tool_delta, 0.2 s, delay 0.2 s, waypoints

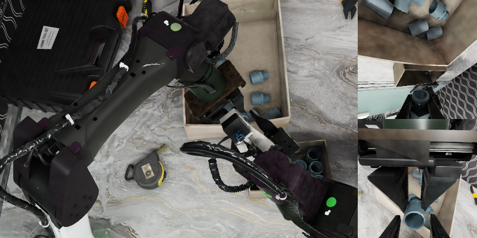R 16 696 254, -37 38 85, 80 -33 50, 41. L 0 701 282, 45 87 -20, 82 -31 48, 23. Camera 868, -14 92 36, 99 15 0

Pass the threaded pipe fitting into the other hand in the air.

R503500501500500500501 L500500499500499499489
